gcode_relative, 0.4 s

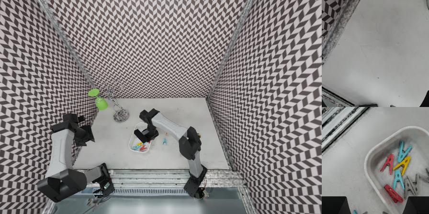R 234 -16 126, -25 25 -93, 70 71 0, 23. L 175 388 177, 26 15 -96, 50 -87 0, 49. Camera -113 -88 881, 64 2 -77, 0 -100 -2

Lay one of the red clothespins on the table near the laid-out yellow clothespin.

T1 G91 G1 X-7.1 Y30.6 Z-14.0 A2.2 B4.9 C-8.3 S22.3
T2 G91 G1 X0.0 Y0.0 Z0.0 A0.0 B0.0 C0.0 S48.4
